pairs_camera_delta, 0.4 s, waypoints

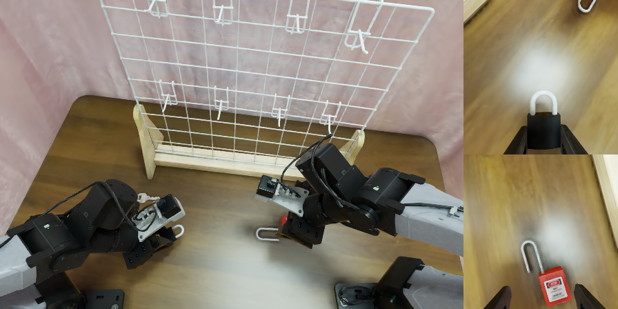R 109 131 666, -44 32 84, 34 -80 49, 64. L -140 170 674, 54 21 81, 46 73 -50, 31. Camera 720, 0 -52 -85

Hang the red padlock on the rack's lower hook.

R: position x=+29 y=+7 z=+22 rotation rx=+5.1 ry=+2.0 rz=-16.8 | L: position x=-17 y=+13 z=+26 rotation rx=-1.5 ry=-8.3 rz=-0.4 grip=-10
